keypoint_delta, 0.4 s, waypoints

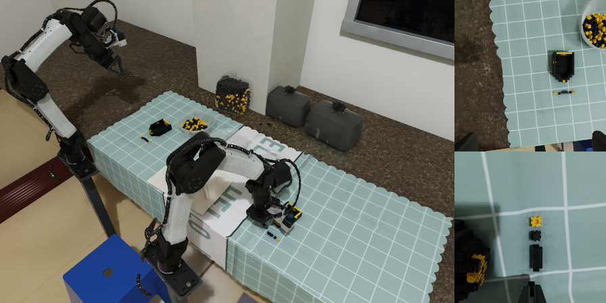R 128 892 591, 17 97 -18, -66 -3 -75, 4. L -443 611 1126, 33 89 31, 71 -2 -70, 94. Camera 921, 0 69 73, 100 0 0

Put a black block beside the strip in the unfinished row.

R502510501492501491498500498 L500500500500500500500500500
